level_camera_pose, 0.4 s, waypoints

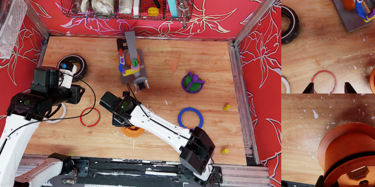R -77 782 182, -13 99 5, 99 13 -2, 10. L -259 659 287, 22 82 53, 97 -11 -23, 38. Camera 890, -1 93 38, 100 1 0
R481695296487599505599513498010 L435665322522582553597489477038

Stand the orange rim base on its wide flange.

R483700294500600500600500495000 L433667323514583555597500476039
